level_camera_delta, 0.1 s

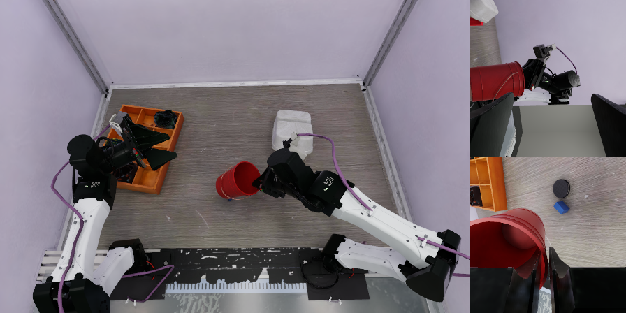R 36 748 330, -44 69 58, 78 61 -14, 7. L -198 618 383, 86 0 51, 1 -100 -2, 90. Camera 952, -3 87 49, 100 4 0

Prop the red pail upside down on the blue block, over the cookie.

R477452526509502535493 L500500500500500500501
